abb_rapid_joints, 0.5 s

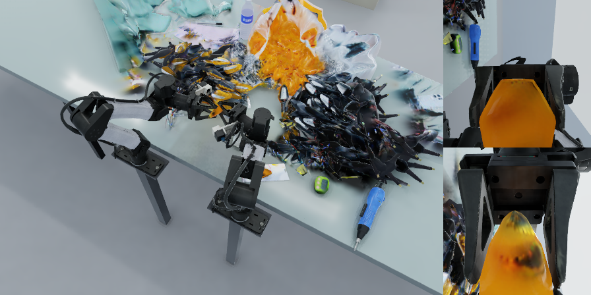R joints 14 67 24 39 -66 -92, 237 -13 233, 17 98 -3, 4 2 100, 48. L joints -18 61 20 40 61 -90, 213 7 234, 20 -98 -1, 2 0 100, 44. Camera -410 -376 1157, 46 26 -85, 50 -87 1
T_ROB_R: MoveAbsJ [13.7,67.4,24.4,38.7,-65.6,-91.7], vmax, fine, tool0;
T_ROB_R: g_MoveTo 48.0;
T_ROB_L: MoveAbsJ [-17.8,60.8,19.6,39.8,60.8,-89.8], vmax, fine, tool0;
T_ROB_L: g_MoveTo 43.8;

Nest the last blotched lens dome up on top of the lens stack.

T_ROB_R: g_MoveTo 41.9;
T_ROB_L: g_MoveTo 66.4;
